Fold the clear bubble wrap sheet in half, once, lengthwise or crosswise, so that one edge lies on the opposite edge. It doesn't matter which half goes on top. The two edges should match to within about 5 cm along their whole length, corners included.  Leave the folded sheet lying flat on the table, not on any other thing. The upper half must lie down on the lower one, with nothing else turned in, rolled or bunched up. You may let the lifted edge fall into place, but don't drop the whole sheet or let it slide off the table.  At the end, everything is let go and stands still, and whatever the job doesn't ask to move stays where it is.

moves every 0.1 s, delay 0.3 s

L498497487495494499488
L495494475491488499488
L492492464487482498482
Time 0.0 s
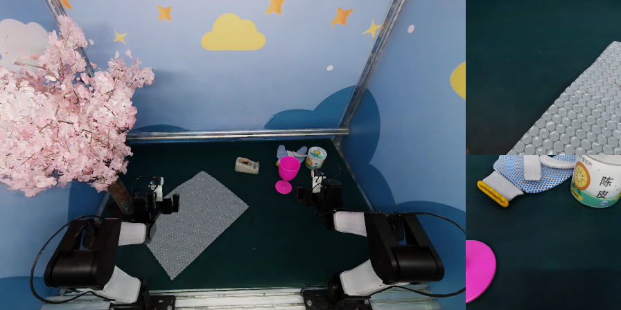C546 R577690383497554584600499504097 L426691376505547588600497496098

L489496458484479498487
L485509453480476498481
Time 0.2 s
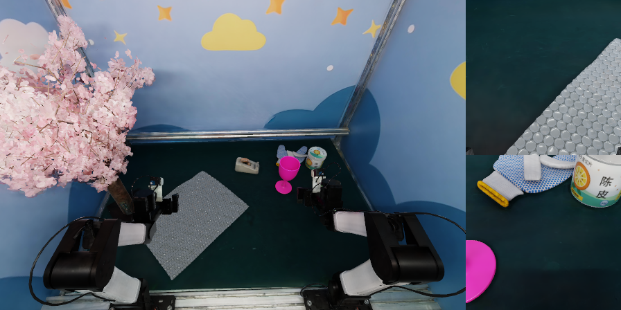C546 R577690383497554584600499504097 L426691375504549587600496497089

L483514451477475498487
L483512452478474499482
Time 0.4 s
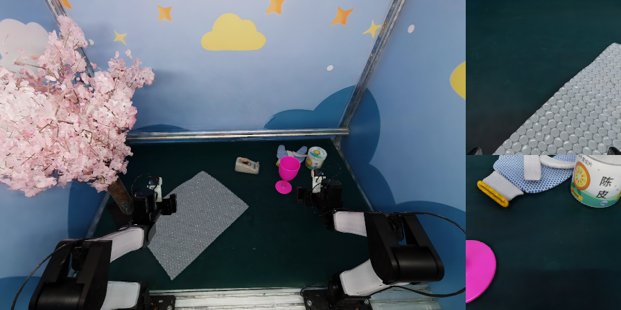C546 R577690383497554584600499504097 L426685369498552586600495506075

L482508453480474499488
L482508452481473500482
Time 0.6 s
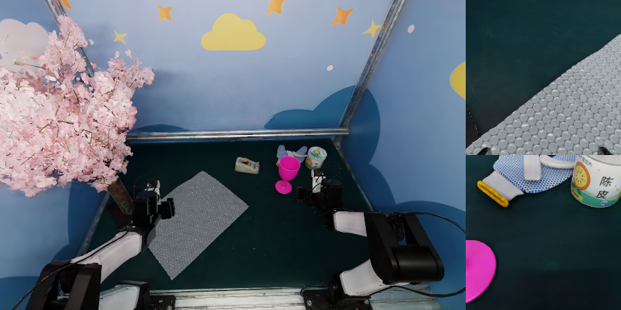C546 R577690383497554584600499504097 L426687362490560579599495516062

L481510450480473500488
L482510450481473500489
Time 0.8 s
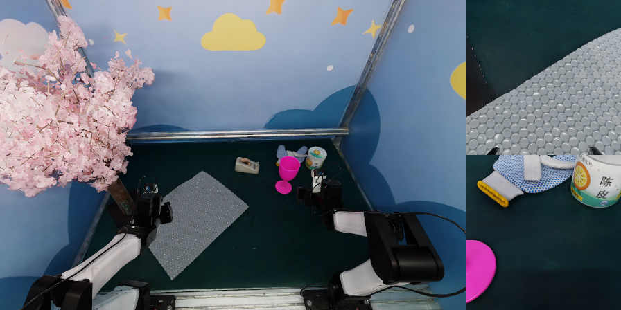C546 R577690383497554584600499504097 L425687356484567572596495526051

L481510450482473500495
L484506463487479501500
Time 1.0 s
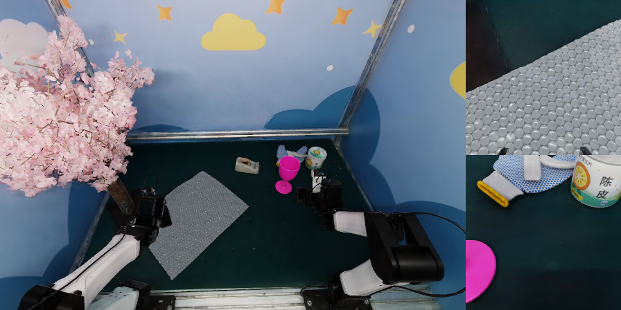C546 R577690383497554584600499504097 L424689351479572566594497534042

L485505466489481502500
L487503470490483502500
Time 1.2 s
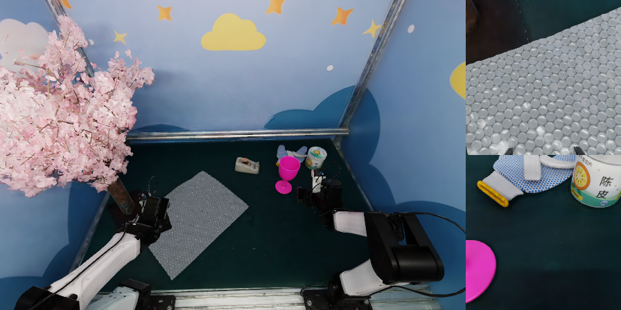C546 R577690383497554584600499504097 L423691343472580553588500547035

L489503471490484502500
L490501478493487503500
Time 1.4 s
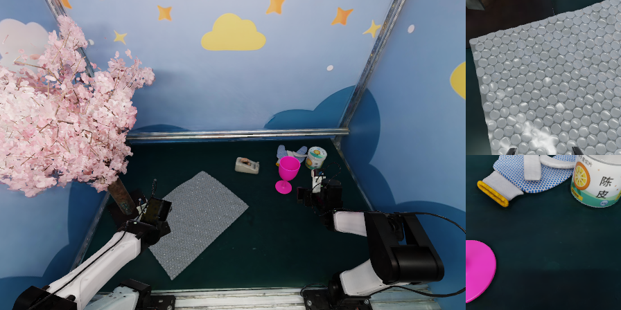C546 R577690383497554584600499504097 L422692339469582547585502553035

L490501481494488503500
L491500483494490503500
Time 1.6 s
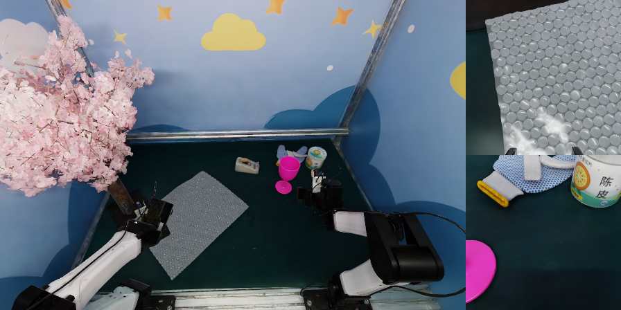C546 R577690383497554584600499504097 L421693335466585541581504558035

L491500484494490503500
L492499486495492503500
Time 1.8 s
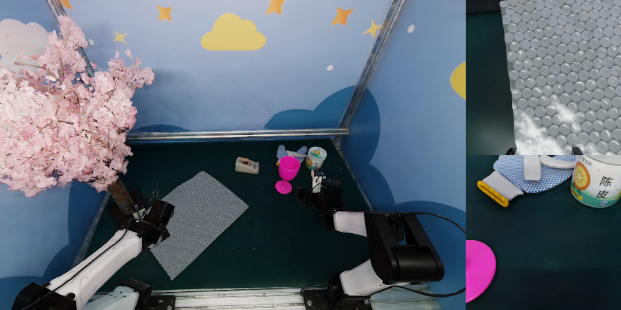C546 R577690383497554584600499504097 L421694331464586535577506563035

L493499487495492503500
L494499488496493503500
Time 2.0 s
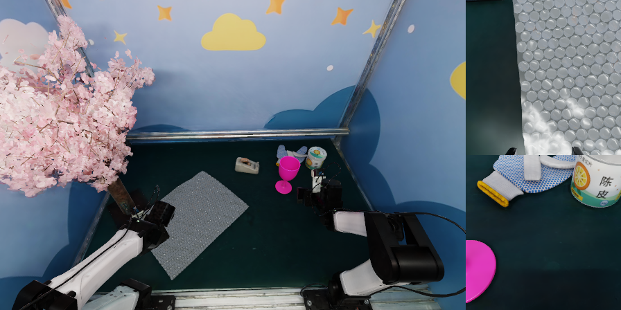C546 R577690383497554584600499504097 L420695329463588531575508566035

L494499487495493503500
L494498489496494503500
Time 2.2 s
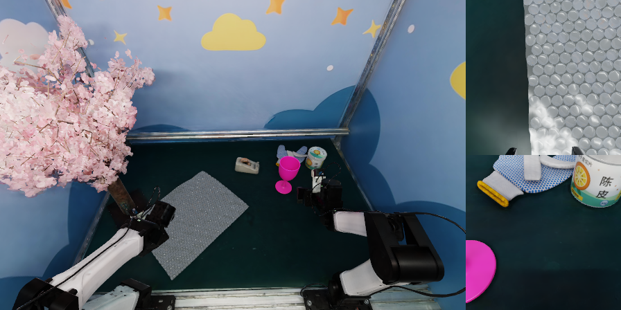C546 R577690383497554584600499504097 L420696328463588529573508568035

L494497491497496503500
L495496494497497503500
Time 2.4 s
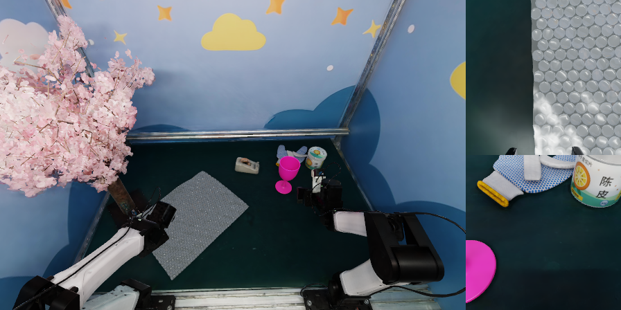C546 R577690383497554584600499504097 L420696327462588527571509570035

L495496495498498503500
L496496496498498503500
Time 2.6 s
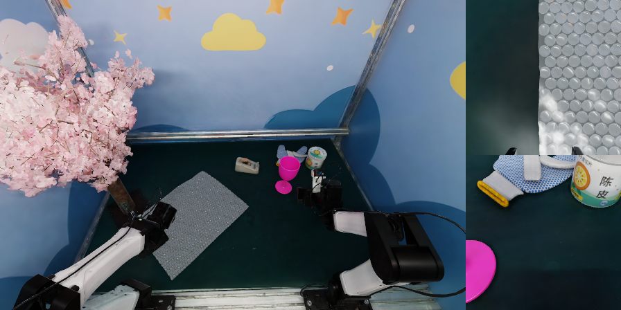C546 R577690383497554584600499504097 L419697326461589525569510571035

L496496496498499503500
L496496497498499503500
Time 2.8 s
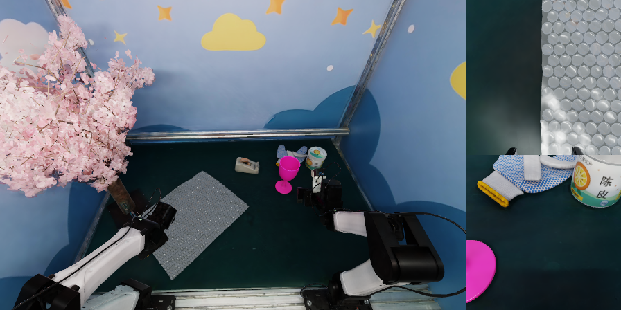C546 R577690383497554584600499504097 L419697326461589525569510572035

L496497497
L497498498
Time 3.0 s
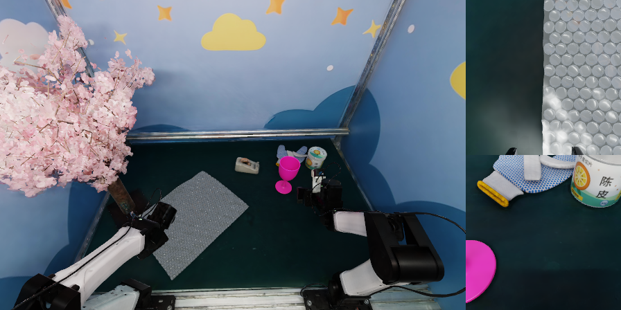C546 R577690383497554584600499504097 L419696325461589524569511572035

L498499499
hold
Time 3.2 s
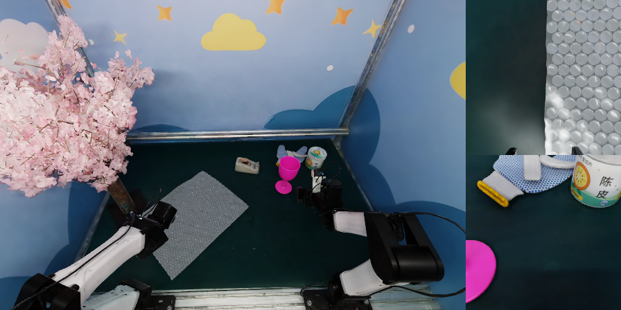C546 R577690383497554584600499504097 L419696325460589523568513572035

hold
hold
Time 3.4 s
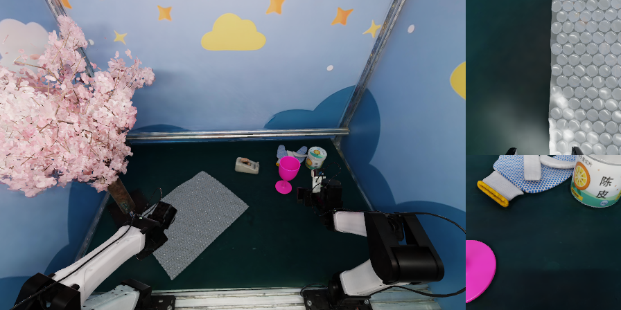C546 R577690383497554584600499504097 L418696324459588522568514572035

hold
L502508502
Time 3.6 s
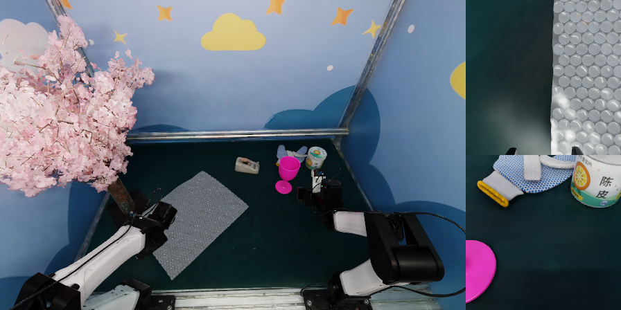C546 R577690383497554584600499504097 L418695324458588522568514572035

L503514503
L503518504
L502519502
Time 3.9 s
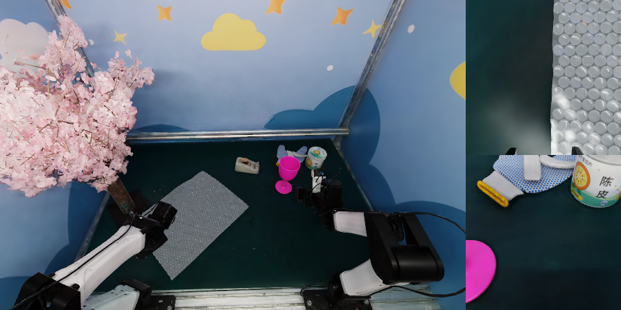C546 R577690383497554584600499504097 L418696325458588522568514572035

L502516501
L502514501502500499495
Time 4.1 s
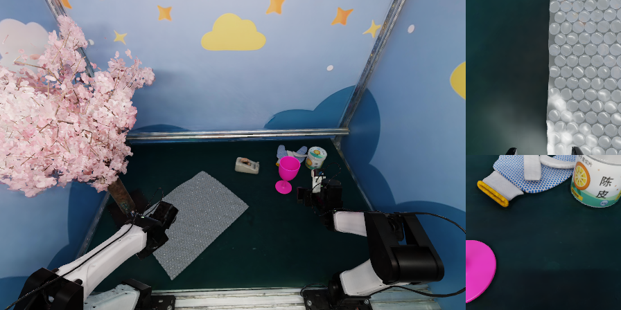C546 R577690383497554584600499504097 L419698325458588521568515572035

L501513500502500499495
L500514499
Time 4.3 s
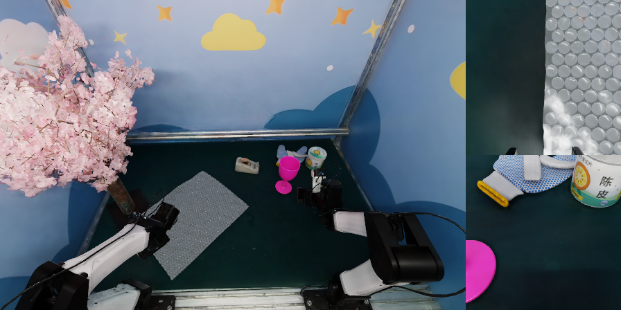C546 R577690383497554584600499504097 L419700326458588521568515572035

L500514499
L500512499
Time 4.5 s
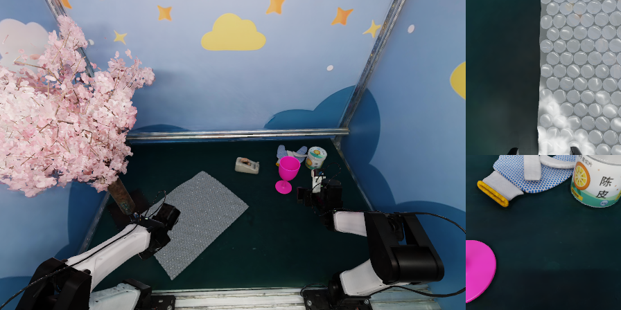C546 R577690383497554584600499504097 L419701326458588522568514572032

L499509498500500500495
L499507498500500500495
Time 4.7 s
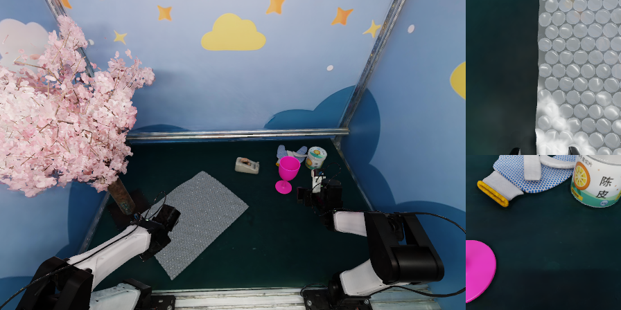C546 R577690383497554584600499504097 L419702326459588523568513572031

L499506497500500500490
L499506496499500500490
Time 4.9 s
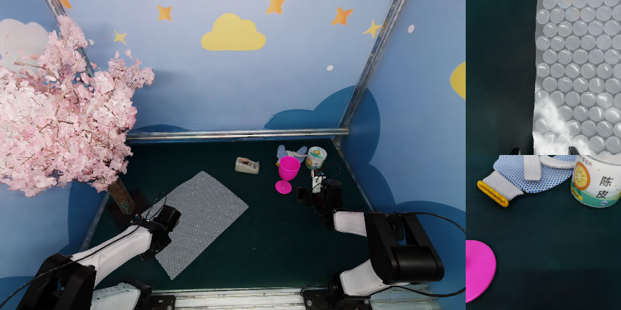C546 R577690383497554584600499504097 L420703326459588523568513572030

L498506495499500500490
L498506495499500500491
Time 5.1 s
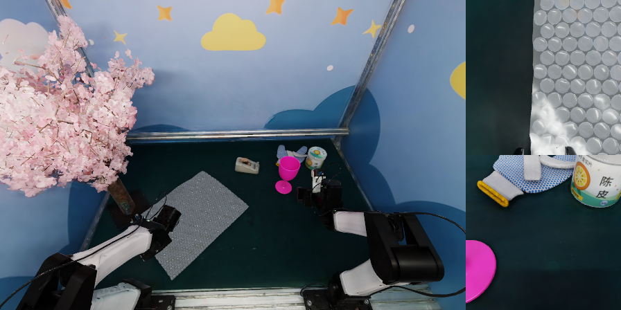C546 R577690383497554584600499504097 L420703327459588523568513572025

L499505496499500500492
L500503498500500500494
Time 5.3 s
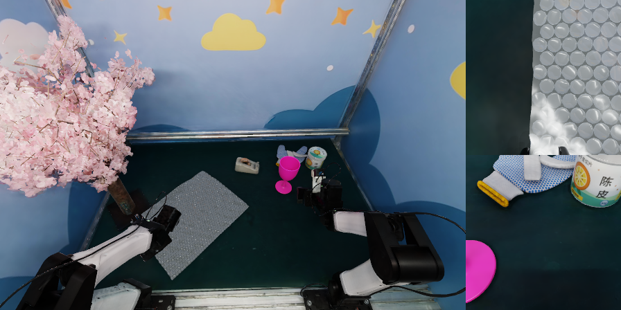C546 R577690383497554584600499504097 L420704327459588523568513572015

L500502499500500499495
L500501499500500499495
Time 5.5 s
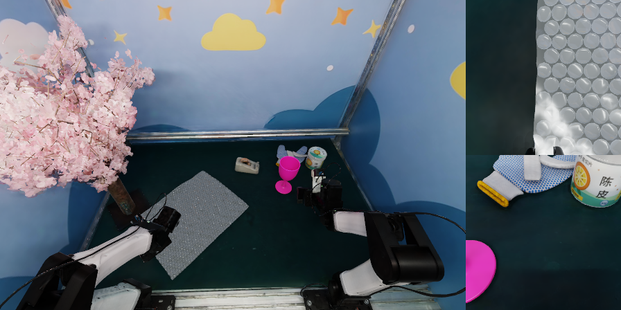C546 R577690383497554584600499504097 L419704326458588523568513572009

L500501499500500499495
L501501499499500500505
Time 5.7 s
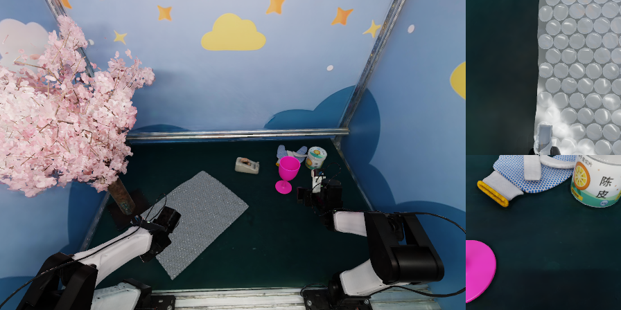C546 R577690383497554584600499504097 L419704326458588523568513572008

L501501499
hold
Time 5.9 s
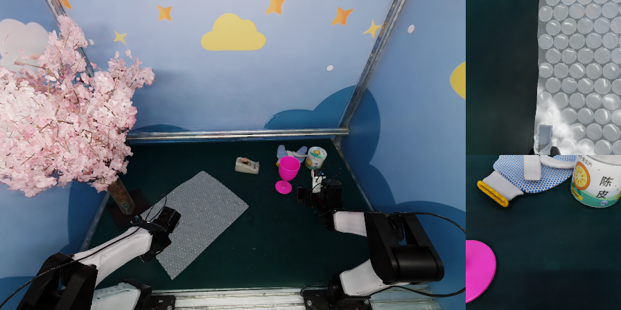C546 R577690383497554584600499504097 L419705326458588523568513572008

hold
L501487500500500499508
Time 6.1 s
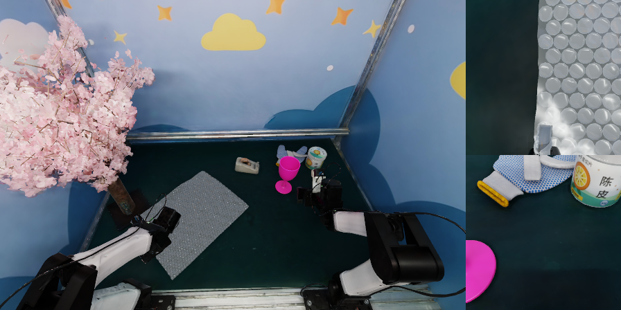C546 R577690383497554584600499504097 L419705326458588523568513572008

L502472502501500498500
L505453505502500497500
L510438510503500497500
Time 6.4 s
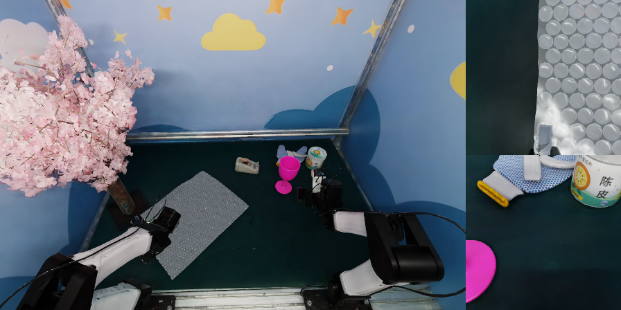C546 R577690383497554584600499504097 L419704326458588523568513572008

L514434512502500497500
L516437511
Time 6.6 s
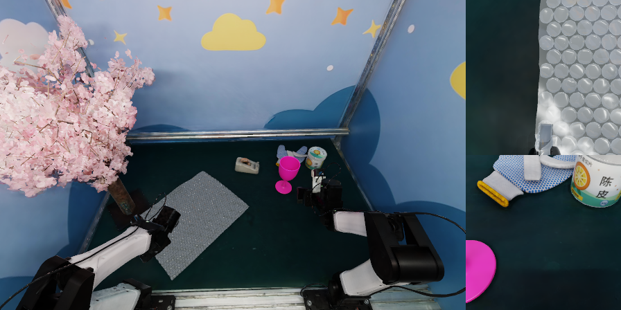C546 R577690383497554584600499504097 L419701326459588523568513572008

L520443512498500498500
L523448514497500498500
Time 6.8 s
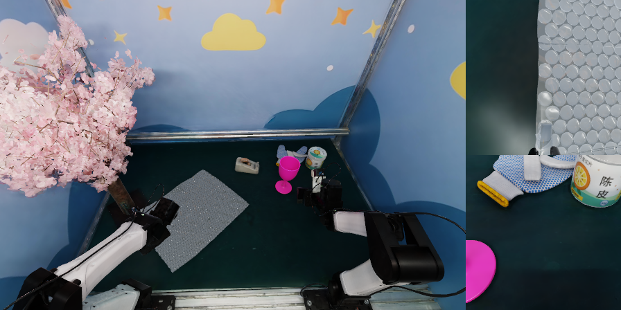C546 R577690383497554584600499504097 L421691330461588527568508573008

L526452518498499498500
L529455522499499498500
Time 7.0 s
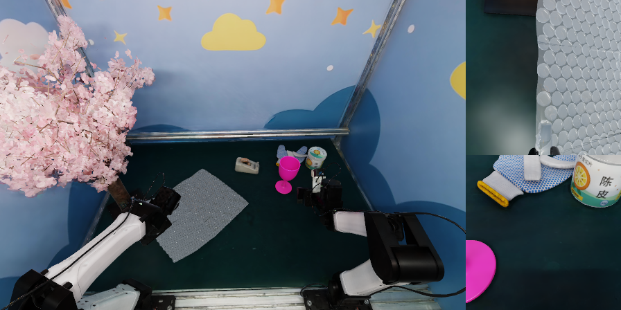C546 R577690383497554584600499504097 L425678335462588529569505572008

L529463523
L527471521500498498500
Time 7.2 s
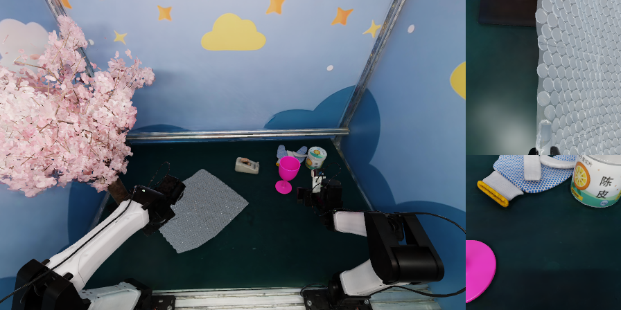C546 R577690383497554584600499504097 L429673338463588530569505572008

L524476518
L525480519500498498500
